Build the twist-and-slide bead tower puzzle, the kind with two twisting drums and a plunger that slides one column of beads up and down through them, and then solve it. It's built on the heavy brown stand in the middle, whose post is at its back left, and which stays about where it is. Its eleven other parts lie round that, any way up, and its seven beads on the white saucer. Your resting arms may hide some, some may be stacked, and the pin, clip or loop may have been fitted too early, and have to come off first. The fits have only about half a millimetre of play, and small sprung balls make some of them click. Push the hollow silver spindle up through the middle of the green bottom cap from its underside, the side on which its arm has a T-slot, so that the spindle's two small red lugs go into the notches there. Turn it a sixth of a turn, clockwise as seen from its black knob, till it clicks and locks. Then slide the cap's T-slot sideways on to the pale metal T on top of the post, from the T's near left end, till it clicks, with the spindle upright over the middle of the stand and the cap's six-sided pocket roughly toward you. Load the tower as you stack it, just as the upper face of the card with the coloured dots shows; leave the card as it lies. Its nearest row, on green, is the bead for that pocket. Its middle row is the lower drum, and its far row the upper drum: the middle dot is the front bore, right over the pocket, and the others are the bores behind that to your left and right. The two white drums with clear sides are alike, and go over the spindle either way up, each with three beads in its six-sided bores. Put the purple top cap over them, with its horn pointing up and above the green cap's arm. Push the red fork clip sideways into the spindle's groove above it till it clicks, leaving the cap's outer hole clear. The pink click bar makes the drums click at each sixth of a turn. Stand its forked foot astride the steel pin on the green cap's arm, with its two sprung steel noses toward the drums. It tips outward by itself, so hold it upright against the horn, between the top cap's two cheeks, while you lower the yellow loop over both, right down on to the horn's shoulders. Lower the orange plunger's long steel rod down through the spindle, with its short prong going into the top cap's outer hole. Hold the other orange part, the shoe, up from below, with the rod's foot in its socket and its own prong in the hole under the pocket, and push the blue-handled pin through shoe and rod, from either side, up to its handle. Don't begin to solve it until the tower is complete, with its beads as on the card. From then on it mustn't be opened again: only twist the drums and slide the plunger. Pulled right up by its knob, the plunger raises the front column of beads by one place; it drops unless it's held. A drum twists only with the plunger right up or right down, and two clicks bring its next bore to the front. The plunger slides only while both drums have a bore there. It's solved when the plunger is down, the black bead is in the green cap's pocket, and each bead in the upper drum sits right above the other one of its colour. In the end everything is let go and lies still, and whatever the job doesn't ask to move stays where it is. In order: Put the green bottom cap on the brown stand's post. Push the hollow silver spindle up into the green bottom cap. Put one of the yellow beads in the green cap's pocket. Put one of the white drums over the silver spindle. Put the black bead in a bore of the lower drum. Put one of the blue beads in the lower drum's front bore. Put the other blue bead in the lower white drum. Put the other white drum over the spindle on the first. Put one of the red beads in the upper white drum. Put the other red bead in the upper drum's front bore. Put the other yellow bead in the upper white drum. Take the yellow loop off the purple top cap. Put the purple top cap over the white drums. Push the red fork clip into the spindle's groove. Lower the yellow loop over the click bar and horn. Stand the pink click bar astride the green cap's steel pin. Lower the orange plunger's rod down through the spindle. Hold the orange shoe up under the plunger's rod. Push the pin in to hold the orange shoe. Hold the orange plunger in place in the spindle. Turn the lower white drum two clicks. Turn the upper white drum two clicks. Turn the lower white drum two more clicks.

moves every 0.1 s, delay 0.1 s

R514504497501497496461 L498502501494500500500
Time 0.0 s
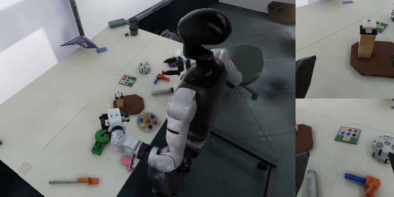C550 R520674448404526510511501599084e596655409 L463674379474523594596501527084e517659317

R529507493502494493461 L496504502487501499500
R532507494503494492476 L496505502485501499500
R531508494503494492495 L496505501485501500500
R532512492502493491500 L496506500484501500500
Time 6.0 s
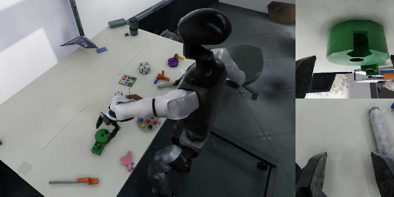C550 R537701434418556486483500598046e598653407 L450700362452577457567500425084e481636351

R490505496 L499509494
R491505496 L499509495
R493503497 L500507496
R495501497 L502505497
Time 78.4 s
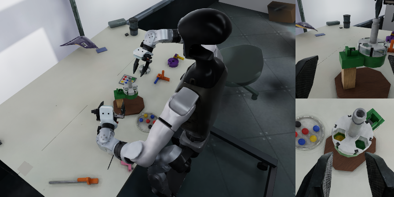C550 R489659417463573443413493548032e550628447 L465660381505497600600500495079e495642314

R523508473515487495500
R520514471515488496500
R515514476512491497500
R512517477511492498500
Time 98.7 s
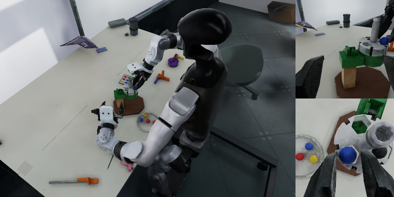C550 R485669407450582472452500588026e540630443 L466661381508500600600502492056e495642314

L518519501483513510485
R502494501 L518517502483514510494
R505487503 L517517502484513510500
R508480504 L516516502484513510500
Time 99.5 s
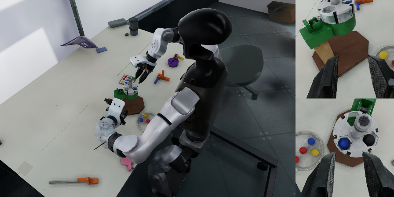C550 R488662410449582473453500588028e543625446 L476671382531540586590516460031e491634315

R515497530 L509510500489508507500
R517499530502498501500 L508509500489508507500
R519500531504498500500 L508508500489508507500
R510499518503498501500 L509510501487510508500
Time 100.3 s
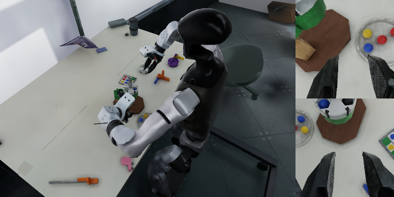C550 R498661426450582472452500588028e560622449 L483679382539571558573515433031e487630318

R499500502 L512517500483513510500
L510518499484512510500
L508516499486510509500
L506513499489508508500
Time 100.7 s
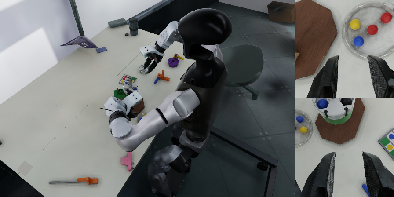C550 R498661426449582473452500588028e560622449 L487684382538584540562509422031e484630323

L504510501491507506500
L504509501493506505500
L503508502494506505500
L502507501494505505500
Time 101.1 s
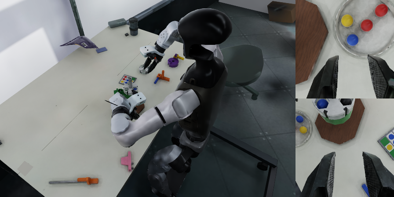C550 R498661426449582473452500588028e560622449 L490689382534590525554503416031e482632328

L503507502494505505500
L502506502495504504500
L501503502498503503500
L499500502
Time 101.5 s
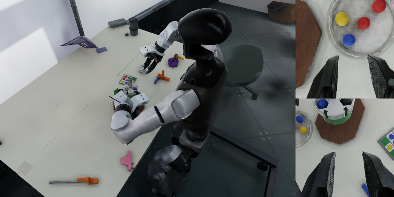C550 R498661426449582473452500588028e560622449 L491692382532593518550499413031e482633330

L499498503
L499498503
L499499503
L499499502
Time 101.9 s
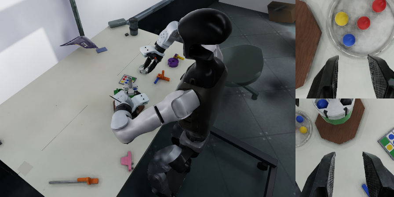C550 R498661426449582473452500588028e560622449 L491692382531593517549500413031e482633331

hold
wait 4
L503509503
L505516505
L505520505
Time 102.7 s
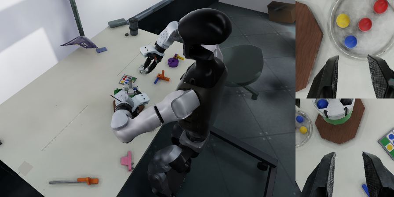C550 R498661426449582473452500588028e560622449 L492693383531594517548501412031e482634332

L503519501
L503516500
L502513500
L502511500
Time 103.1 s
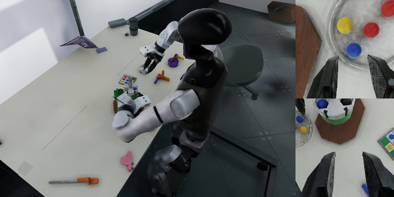C550 R498661426449582473452500588028e560622449 L493698384531594517548501412031e482637334

L502510499
L502510499
L503510499
L503509499
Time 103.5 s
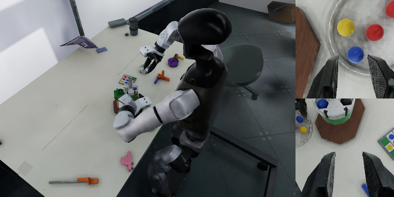C550 R498661426449582473452500588028e560622449 L494701385530594518548501412031e483639335

L502507498
L501504498
L501503498
L502502498
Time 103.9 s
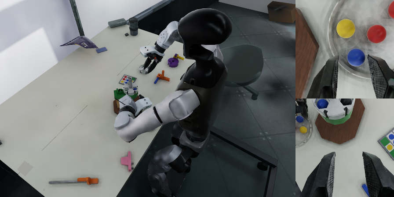C550 R498661426449582473452500588028e560622449 L494702385530594518548501412031e483640336

L501502498499500499481
L501502498499500499481
L501502498499500499490
L501502499499499499493
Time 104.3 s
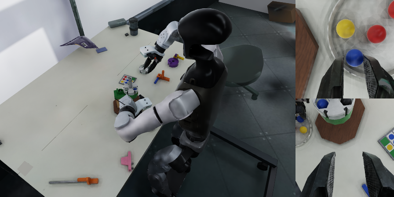C550 R498661426449582473452500588028e560622449 L494703385530594517548501412019e483640336

L501502499499499500493
L501502498499499500493
L501502499
L501501498
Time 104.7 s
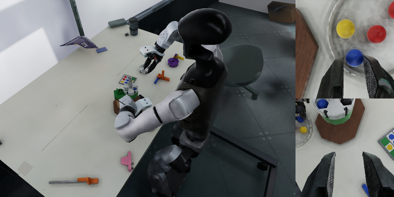C550 R498661426449582473452500588028e560622449 L494703385530594517548501412019e483640336

L501502498
L501502498
L501502498
L501501498
L501501499
L501502499
R502509513500507500540 L501488498
R503517525500514501540 L501474497
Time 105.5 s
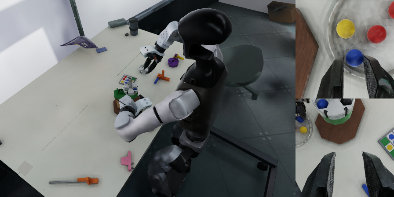C550 R498662426450582473453500588035e561622449 L494702385530594517549500413019e483639335

R502512523500512502540 L502475499
R500509525501513504523 L498472500504498501490
R501511530501516504510 L496470497505495502490
R501509524501513503500 L496475498504496502490
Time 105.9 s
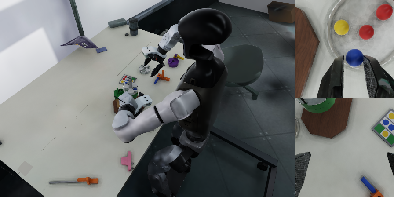C550 R501668434446582480467501595083e565624449 L494695383529594518551501414019e482636332

R499505521501511503500 L496471504505495501490
R501506521501512503500 L491465505506493502490
R504510525500514502500 L489458504506491502490
R503509524500514503500 L489458509506491501490
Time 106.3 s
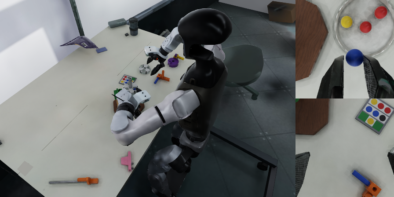C550 R502673443443581490483500598083e569625448 L491685383525594525557506418019e482630328

R502508524500514503500 L487459514506490500490
R503509525500514503500 L485460516506490499490
R502509525501515503500 L483463520505489497490
R502509526501515503500 L480466524505488495490
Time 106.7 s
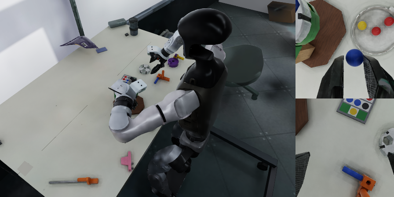C550 R504678451440580500499500600083e572627448 L487672387522592533566510426019e481625328

R501509524500514503500 L479469526505487494490
R501512526500516503500 L478477530505485491490
R500514528500518503500 L478484533506485489490
R500510522500514502500 L482489525505488491490e497508520
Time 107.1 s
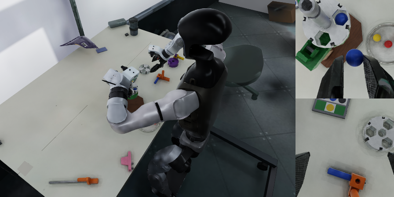C550 R505683459440579511518499598083e573630447 L481664397525588541577507437019e479624334

R499510521501514502500 L486497519505491492490e499510514
R499512520501514502500 L489502517505493494490
R498513520500514502500 L490504516505493494490
R499506515500508501500 L492500511504495497490
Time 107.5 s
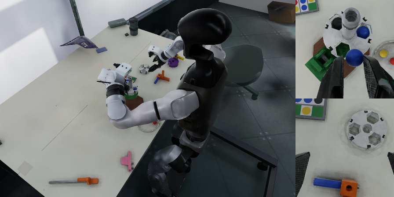C550 R505687465441578520532499595083e572634446 L478664403530584546583500445019e478628340

R499505512501507501500 L495498507503498499490
R497505510501506501500e496510497 L497498506
R496506509501506501500 L498499506
R499505510501506500500 L499499505
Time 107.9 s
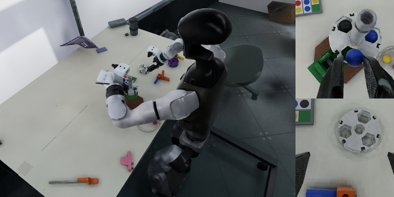C550 R504691469442577526542501591083e570638445 L477666406532582549585498448019e479630342

R500503510501506500500 L498499504
R498503508501505501500 L499499504
R497502508501505501500 L499499504
R496501508502504501500 L498499504
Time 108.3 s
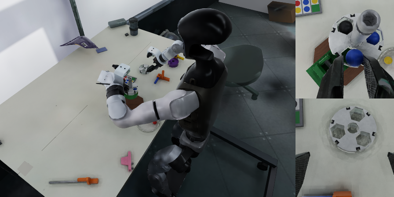C550 R504694471445578530548501588083e568640445 L478668407532581549585498448019e479630342

R497499506 L498498503
R498498504 L498497502
R499497502 L498496502
R499497501 L498496502
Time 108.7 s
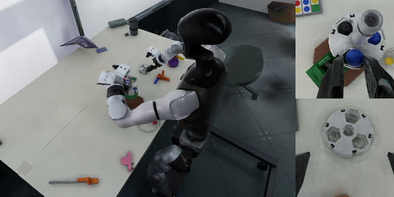C550 R503694472445577532551500586083e567641444 L478668407531581549585498448019e479631343

R498497501 L498496502
R498497501 L499496502
R499498501 L499496502
R499499500 L499496501
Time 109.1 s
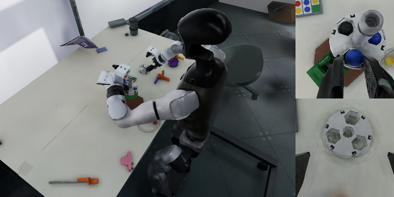C550 R503694473445577533551500586083e567641444 L477668407531581549585499448019e479631343

L499497501
hold
hold
hold
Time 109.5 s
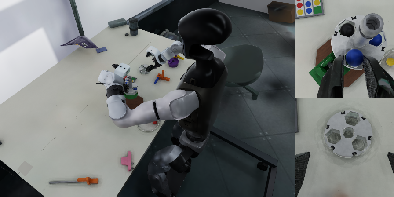C550 R503694473445577533551500586083e567641444 L477667407531581550585500448019e479630343

hold
R499499498500507500500 L500500500500500500514
R498499495499515500500 L500500500500500500508
R496499493498520501500
R498501494498521501500
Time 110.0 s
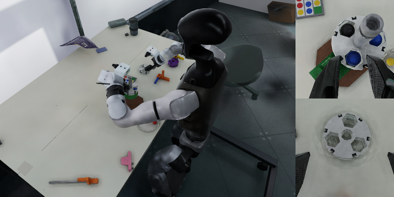C550 R502693472449576539559498580083e566643444 L477667407531581550585500448028e479630343

R500501498498514501500 L499495497
R501500499499507501500 L498489495
L499491496
R500501498 L500492497
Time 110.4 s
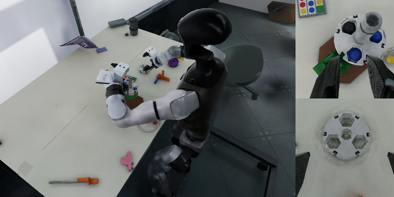C550 R502693472455576547571499571083e565646442 L476665406529582550586501448027e479629342

R500502497 L500492497
R500502497 L500491496
R500501498 L500492497
L500492497
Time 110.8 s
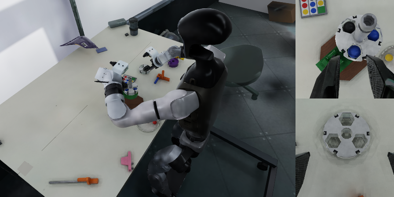C550 R502694471455576546571499570083e565646442 L475662405529581550586501448027e478627341

L500492497
L500493496
L501496498
L501498499
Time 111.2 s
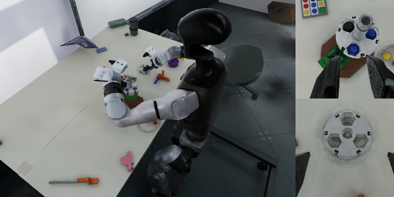C550 R502693471455576546571500570083e565646442 L475660404529581550586501448027e478626340

hold
hold
R495509505
R491516509
R492516512
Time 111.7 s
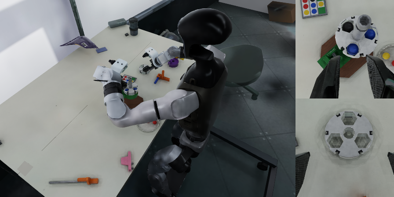C550 R501695471454577545571501570083e564646441 L475659404530581550585501448027e478626340

R494514513
R495512511
R495511509
R496509508
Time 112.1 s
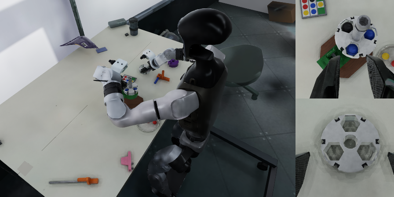C550 R498700474455577545572501570083e558648440 L475659404530581550585500448027e478626340

R496505506
R497504506
R497505506
R496505506
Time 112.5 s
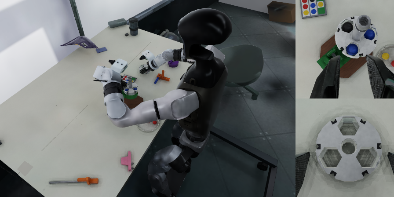C550 R497703476455577546572501569083e555648440 L475659404530581550585500448027e478626340

R496505506
R497503504
R498501503
R499499502
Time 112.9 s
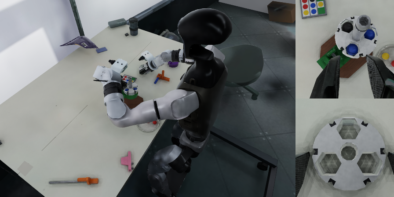C550 R496705477455577546572501569083e553648439 L475659404530581550585500448027e478626340

R498498502
R498498501501499499474
R498498501501499499474
R500500501501499499486
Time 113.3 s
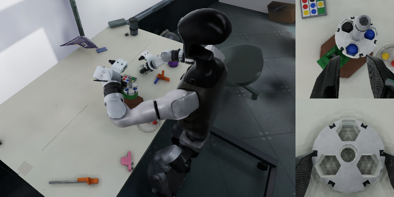C550 R496705477455577546572500569072e553648439 L475659404530581550585500448027e478626340

R500500501501499500487
R500500500500499500487
R500500500500500500487
hold
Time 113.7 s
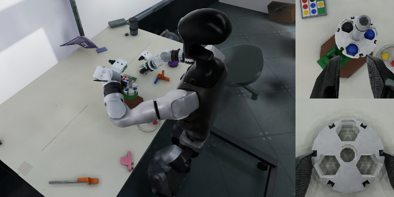C550 R496705477455577546571500570071e553648439 L475659404530581550585500448027e478626340

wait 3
R499485499 L503500496506497499540
R498470498500499500490 L505500492513494497540
R496470496 L506499494512496497529
R487473487498494504490 L507493499513498498510
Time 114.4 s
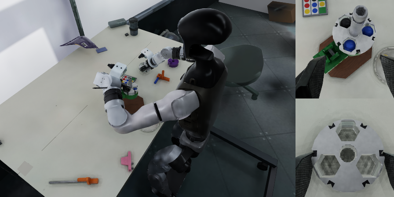C550 R496699478456577546571498571071e554646441 L476661401530577557588501453063e479629335

R480474481498490505490 L506494499513497499500
R475470478499487506490 L506497495514496498500
R481477485499491505490 L505496499511498499500
R482477484499491505490 L504494499511498499500
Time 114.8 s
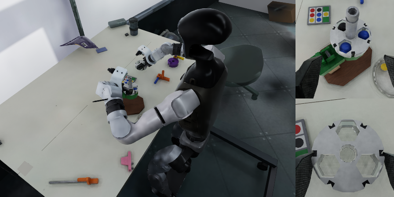C550 R490691472448576540562502578071e555644443 L477660400529567568591504458069e483632327

R481474481499489505490 L505496498512496498500
R477468476499487507490 L506497495513496497500
R483476483499491505490 L505495499510498499500
R484477482499490505490 L503494499511497499500
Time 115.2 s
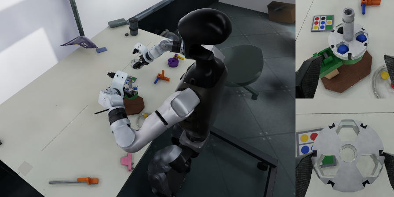C550 R484684465440574532552505586071e554641444 L478660398527557577593507463069e486635322

R483473479499488505490 L504497497512496498500
R480468473499486506490 L505498495514495497500
R481469471499485505490 L505494496515496498500
R482469470499484505490 L505494496516495498500
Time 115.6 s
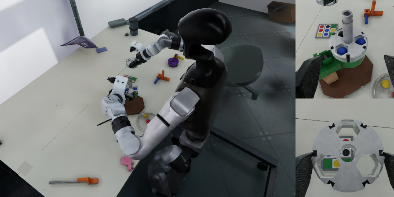C550 R478675458433571523539507592071e552638445 L479659397524546586595508470069e491638317

R484471472499485504490 L506494496515496497500
R487472471499484504490 L506494496516495497500
R488472469499483504490 L506494496517495497500
R489475471499485503490 L505496496515495497500
